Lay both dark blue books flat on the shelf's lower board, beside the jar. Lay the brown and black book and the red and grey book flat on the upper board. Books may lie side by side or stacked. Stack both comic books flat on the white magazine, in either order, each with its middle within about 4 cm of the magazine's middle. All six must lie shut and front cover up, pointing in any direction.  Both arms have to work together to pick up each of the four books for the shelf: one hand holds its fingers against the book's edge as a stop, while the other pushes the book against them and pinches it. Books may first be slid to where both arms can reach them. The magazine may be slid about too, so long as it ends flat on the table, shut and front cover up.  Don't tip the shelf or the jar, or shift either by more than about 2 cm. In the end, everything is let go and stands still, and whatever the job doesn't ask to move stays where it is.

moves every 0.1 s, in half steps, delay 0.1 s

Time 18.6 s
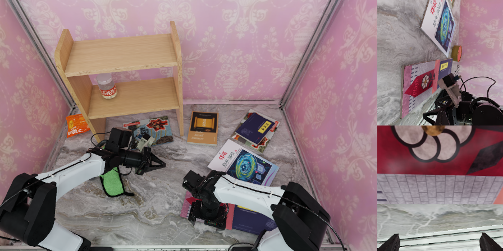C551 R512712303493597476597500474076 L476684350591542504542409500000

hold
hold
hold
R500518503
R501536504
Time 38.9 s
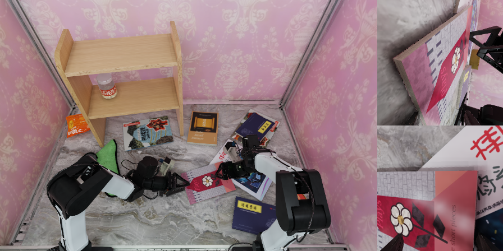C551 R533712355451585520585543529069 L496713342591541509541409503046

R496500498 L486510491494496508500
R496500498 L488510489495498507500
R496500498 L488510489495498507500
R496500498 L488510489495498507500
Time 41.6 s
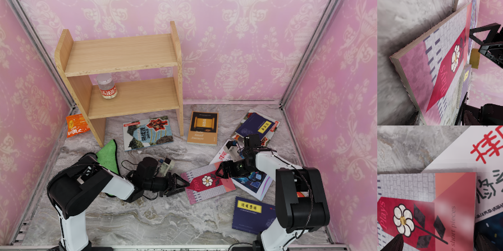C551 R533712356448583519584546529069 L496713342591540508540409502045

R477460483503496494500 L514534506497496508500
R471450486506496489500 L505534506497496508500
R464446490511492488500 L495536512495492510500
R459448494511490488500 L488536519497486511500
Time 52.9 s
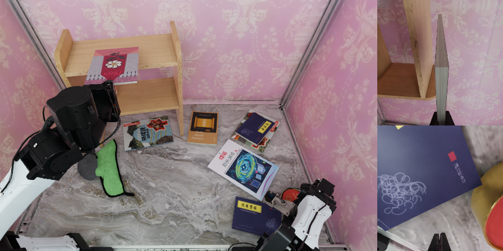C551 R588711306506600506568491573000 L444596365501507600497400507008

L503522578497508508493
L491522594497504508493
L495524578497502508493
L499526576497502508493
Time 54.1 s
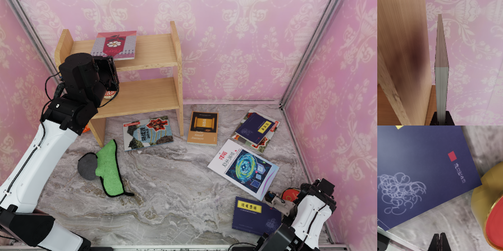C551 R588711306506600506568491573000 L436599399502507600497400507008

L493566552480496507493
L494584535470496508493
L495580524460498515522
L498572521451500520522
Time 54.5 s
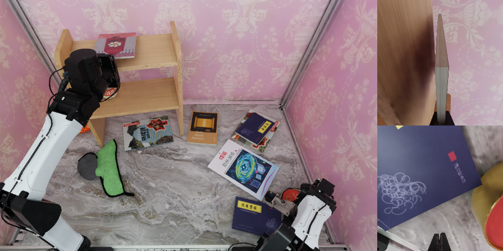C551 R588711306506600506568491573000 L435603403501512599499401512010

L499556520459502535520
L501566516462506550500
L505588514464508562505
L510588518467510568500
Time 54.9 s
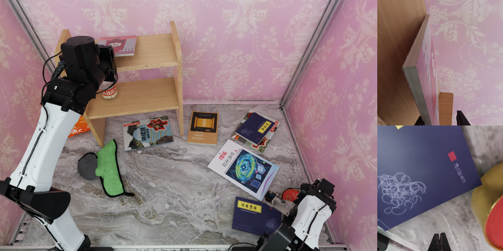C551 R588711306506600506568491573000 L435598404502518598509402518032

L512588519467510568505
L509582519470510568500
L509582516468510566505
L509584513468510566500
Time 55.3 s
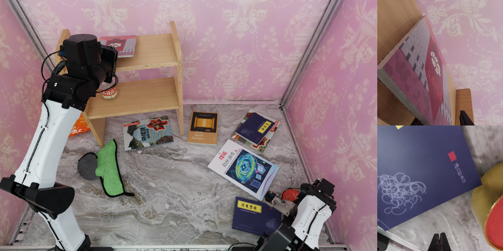C551 R588711306506600506568491573000 L436600404502523597535409521038

L510584502466510561500
L509586489463508555500
L508578488467504538500
L505572493470498524500
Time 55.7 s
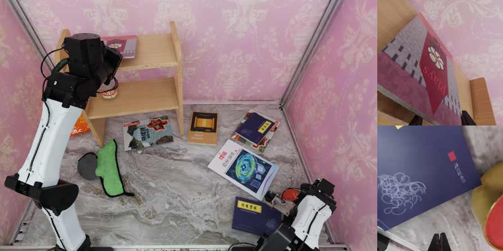C551 R588711306506600506568491573000 L438601402503529596555419522040

L496554490478494514500
L494542484485492511500
L492544485485494511500
L494550478484494509500
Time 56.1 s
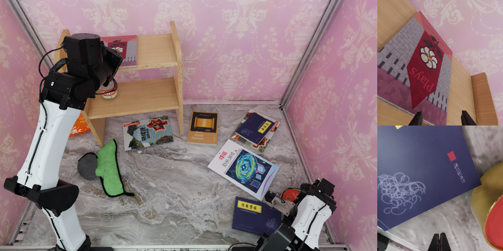C551 R588711306506600506568491573000 L439601399503530595557421523040

L495550480485494508500
L499560484483492508500
L500564492481492509500
L499562499483492508500
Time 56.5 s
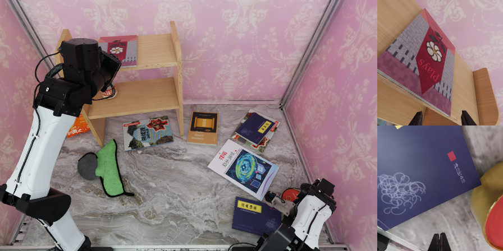C551 R588711306506600506568491573000 L438601394504531595558422523040

L497560497481494509500
L499558493481494509500
L501554489483496508500
L501556489481496509500
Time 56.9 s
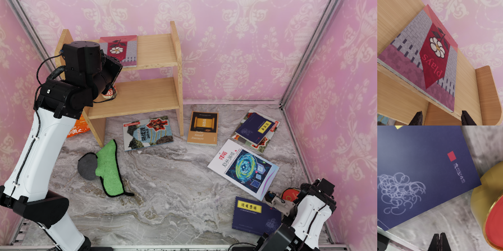C551 R588711306506600506568491573000 L439603393504532595558422524040

L497556494482494510500
L497554500482494510500
L497556503482494510500
L496556504482494510500
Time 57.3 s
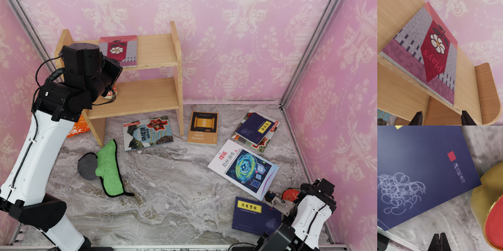C551 R588711306506600506568491573000 L439603391505533594558422524040

L494556505482494510500
L494554505482494510500
L496548504484494509500
L497538503487496506500
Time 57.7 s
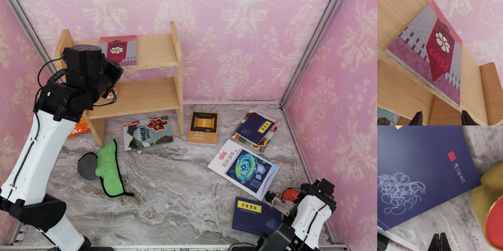C551 R588711306506600506568491573000 L439605391503535594559424527040

L500532506490498504500
L501524507493498504500
L503514506
L503508506
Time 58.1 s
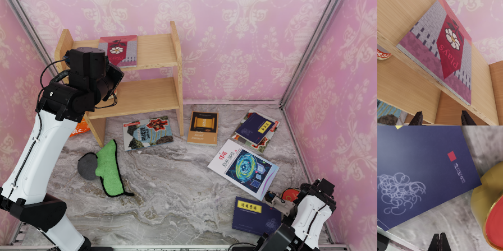C551 R588711306506600506568491573000 L438609391500539592560427531040

L504502504
L503498503
L501496501
L500494500
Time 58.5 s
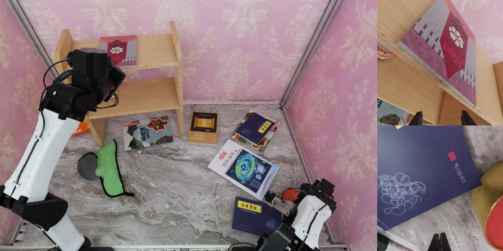C551 R588711306506600506568491573000 L439610391500541591561428532040

L500492500
L500492500
L500494500
L500494500
L500496500
L500496500
L500496500
R500514508503498500500 L530504494503516494500
R498528515506496500500 L560514489502532490500
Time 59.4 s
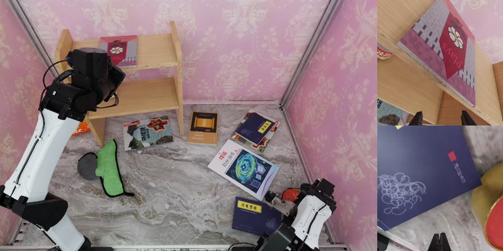C551 R588711306506600506568491573000 L439610391500540592561427532040

R499526514506496500500 L557512489502530490500
R501518513504496499500 L560516483502534493500
R504508513506496497500 L560520480502534493500
R498510510 L566538475500538494500
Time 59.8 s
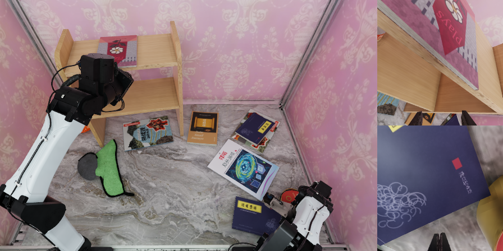C551 R588715307505600507568491573000 L447616391513543589562426527040

R497508506 L552520480502530496500
R495508507500494500500 L551522481503530494500
R497506508500494500500 L551524479503530494500
R494508508500492500500 L559544473499534496500
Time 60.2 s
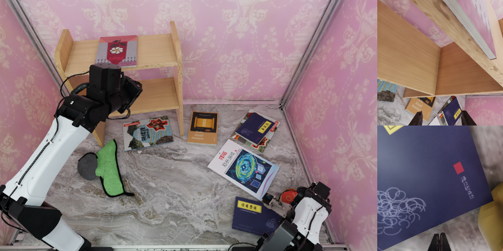C551 R587717307505600508567491573000 L455626389526547584564426521040

R494506505 L548526478502528496500
R496506504 L548524476500528494500
R496508504 L550526471502530493500
R493510504 L557540465500534494500
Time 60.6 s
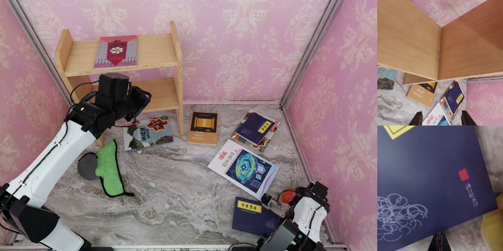C551 R586718307504600507566491574000 L461634387535550579565426518040

R494508505 L543526470503528494500
R490504501500496503500 L544524468502530493500
R486504499498496504500 L549522464503532492500
R480504496498494507500 L556532458502536490500
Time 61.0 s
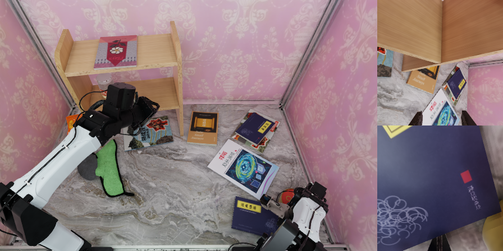C551 R586719307505600508566491575000 L469644383546553571565426513040

R480504496498494507500 L546520464503528492500
R471504494495490510500 L546520461505530490505
R462504494494486511500 L547520457505532488505
R454504493494482514500 L554532449502538487500
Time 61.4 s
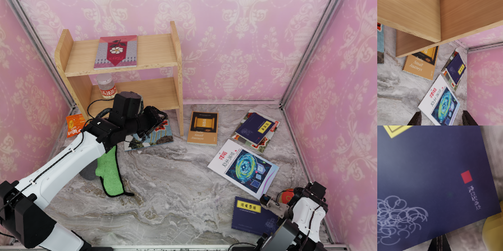C551 R585719308505600507564491577000 L475652378556554563565424507045

R449504492492480515500 L560536444502542487500
R445504493491478517500 L562532441504542486500
R444504491489478515500 L561528442504542486500
R448502493489476515500 L561532445501540486500
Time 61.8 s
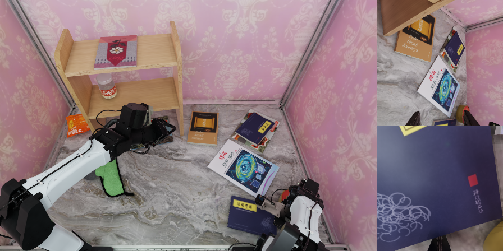C551 R581719309502600506555494583000 L484662370568554550562422500045

R452500495488476514500 L559536449501540486500
R456496496488476514500 L558550451498540489500
R465496497491482511500 L546546461498532491500
R466492501490480509500 L546544453496536490500
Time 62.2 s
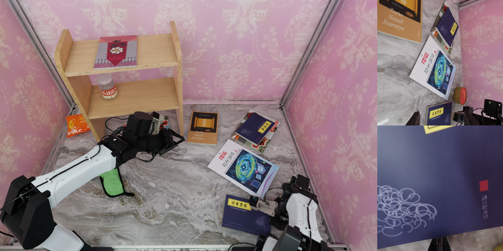C551 R577719310499600503546498589000 L491669364577552537558419493045

R462492502488476508500 L550538442498540486500
R460492501488476508500 L548532440499538484500
R462492499490476507500 L547540433498542486500
R462492497490476507500 L547540430498544483500
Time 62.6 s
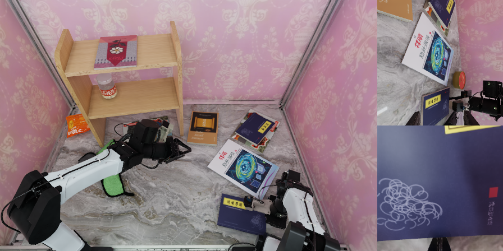C551 R573719311497600499535502594000 L497675357584549525553416489045

R466492498491478505500 L542534436499540484500
R466490498491476505500 L536540430497540484505
R465490500493476504500 L532542425497542484505
R466490501493476504500 L528540426495540486500
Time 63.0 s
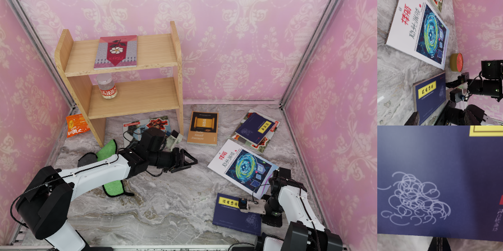C551 R568719311496600495522505597000 L503681349589545509546413484048

R468490507497476503500 L521552425492538488500
R471490513499478501500 L515556424491536490500
R469490517503476500500 L510564424489534491500
R478492514503482500500 L506544441492528494500
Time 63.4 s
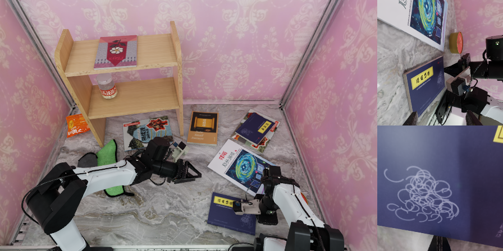C551 R563719312496600493509507599000 L506690339590542493540410482049

R478492517504484502500 L497548449490522498500
R476492521506482500500 L490552453487518501500
R469492525506478500500 L481574447484516506500
R475490526506482500500 L480570451484514506500
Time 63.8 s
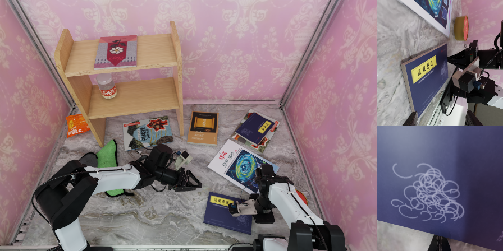C551 R559719313497600493496507600000 L506700332589543483541410486049

R466492528507478502500 L474568453481510512500
R456492532507472502500 L470564455479508516500
R444492534507466502500 L482530474490504507500
R440490535507466502500 L491500487499504499500
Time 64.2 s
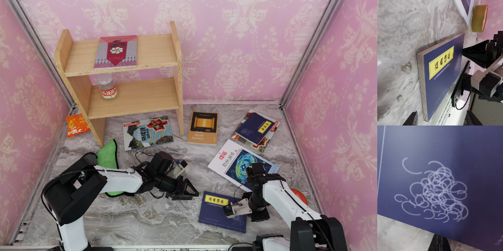C551 R555719315498600493483506598000 L504708329586547479546412491049

R449490530507472502500 L496490493
R458492525506480500500 L496488493502504496500
R485480508503492497500 L496488493503504494500
R507466493502502496500 L496488493503504494500
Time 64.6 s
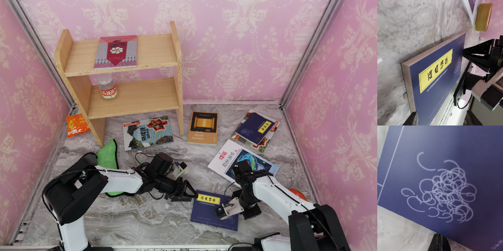C551 R548719317500600494468506595000 L503709328585547478547412492049

R526442484500512494500 L496488493502504496500
R537422475496518493500 L496490493
R532436479496516493500 L496490493
R527440500491520490500 L496490493
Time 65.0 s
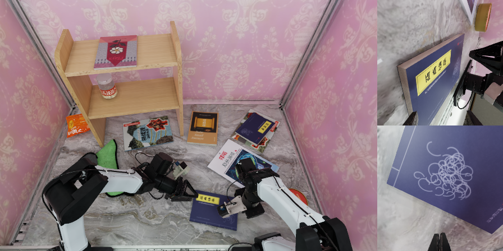C551 R551710316499600497473503596000 L503708328586547478546412491049

R526442520486526488500 L496492493
R521450527491524490500 L499496493
R524444532496526490500 L499500496
R527440527498528491500 L499502499
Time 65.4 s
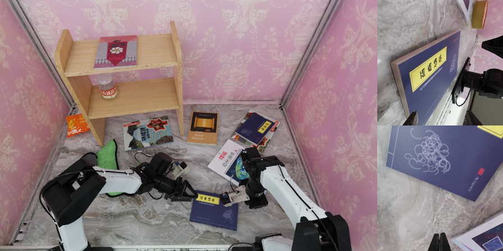C551 R553703321501600494484506599000 L503707327586545477544411490049

R531428537500532492500
R524444527500524492500
R527446521500526492500
R533444522498530491500
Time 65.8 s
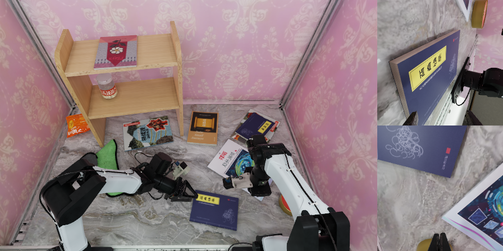C551 R555695328501600497496503600000 L503707327586545477544411490049

R539434535503534492500
R546432539506538492500
R551434535505540490500
R546446524503536492500
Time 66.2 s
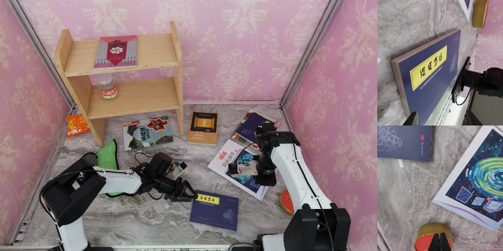C551 R561685336502600501516499599000 L503707327586546477545411490049

R550448522503538492500
R557448518505544490500
R567448518505550490500
R570452515506554489500
